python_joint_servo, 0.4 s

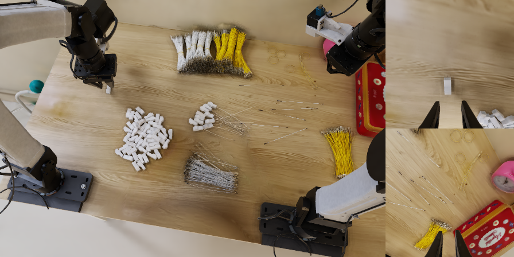R joints -3 94 87 -71 -2 -54, 337 -322 177, 20 3 -98, 77 -63 14, 17. L joints -12 98 61 -53 2 -24, 283 245 41, -1 -3 -100, 21 -98 3, 29. Camera -102 -63 704, 40 6 -91, 16 -99 0
right.servo_j([-0.051, 1.637, 1.510, -1.245, -0.034, -0.949])
right.gripper.move(0.017)
left.servo_j([-0.213, 1.712, 1.069, -0.926, 0.027, -0.423])
left.gripper.move(0.029)

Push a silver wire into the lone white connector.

right.servo_j([0.032, 1.752, 1.427, -1.160, -0.008, -1.259])
left.servo_j([-0.215, 1.715, 1.065, -0.930, 0.011, -0.440])
left.gripper.move(0.028)
